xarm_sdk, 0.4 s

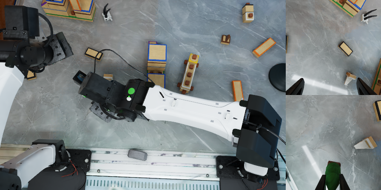R 171 170 117, 25 44 -86, 86 -51 -1, 19. L 298 307 181, 50 0 -86, 37 -90 22, 81. Camera -30 42 792, 32 0 -95, 4 -100 1
right.set_servo_cartesian([170.8, 170.4, 116.7, -179.6, -30.3, 59.4])
right.set_gripper_position(172)
left.set_servo_cartesian([298.1, 307.5, 180.5, 165.7, -27.0, 28.7])
left.set_gripper_position(723)

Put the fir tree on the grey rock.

right.set_servo_cartesian([214.8, 145.2, 146.8, -179.5, -29.2, 51.4])
right.set_gripper_position(0)
left.set_servo_cartesian([298.1, 307.5, 180.8, 165.8, -27.0, 28.7])
left.set_gripper_position(727)
